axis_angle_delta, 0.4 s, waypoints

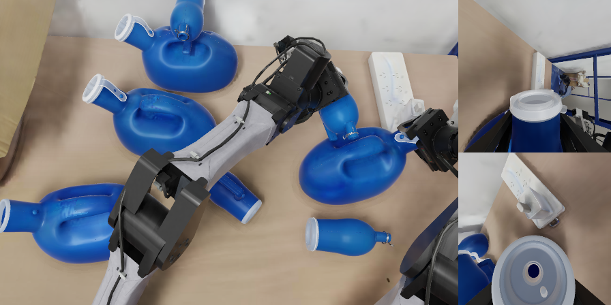R 413 -379 116, 55 21 -81, -53 -66 -53, 54. L 489 -208 162, 55 -62 -55, 8 -62 78, 62. Camera -16 14 853, 46 -3 -89, 2 -100 5

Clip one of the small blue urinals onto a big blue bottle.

right position: -0.6 0.5 0.1; rotation: 0.67 0.06 0.74 0.8; gripper: 1.4
left position: 0.4 -1.9 1.3; rotation: -0.84 -0.17 0.52 6.3; gripper: 2.2
